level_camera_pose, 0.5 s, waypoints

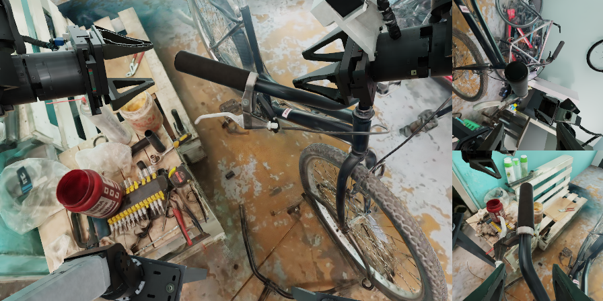R 91 316 264, -82 49 30, 35 -1 94, 51. L -143 303 276, 82 38 43, 22 -90 39, 55. Camera 827, -7 91 40, 100 8 0
R523579316418549530535499594051 L464576319582538543522410539055

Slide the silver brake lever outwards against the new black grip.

R523577315417548529534502594052 L463575319581539543523411539056
